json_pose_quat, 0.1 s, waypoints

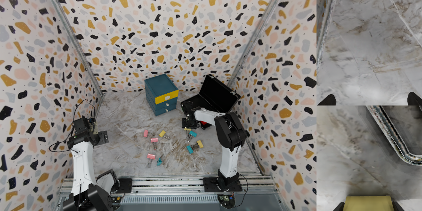R 373 -168 22, 20 -3 -98, -10 -99 1, 48. L 214 397 164, 44 12 -89, 26 -96 0, 76. Camera -123 51 877, 64 0 -77, -1 -100 -1
{"right": {"position": [0.373, -0.168, 0.022], "rotation": [0.008, 0.994, -0.050, 0.101], "gripper": 0.048}, "left": {"position": [0.214, 0.397, 0.164], "rotation": [0.030, -0.963, -0.130, -0.233], "gripper": 0.076}}

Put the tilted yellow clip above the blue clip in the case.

{"right": {"position": [0.353, -0.168, 0.042], "rotation": [0.006, 0.994, -0.049, 0.101], "gripper": 0.032}, "left": {"position": [0.214, 0.396, 0.165], "rotation": [0.034, -0.963, -0.131, -0.232]}}
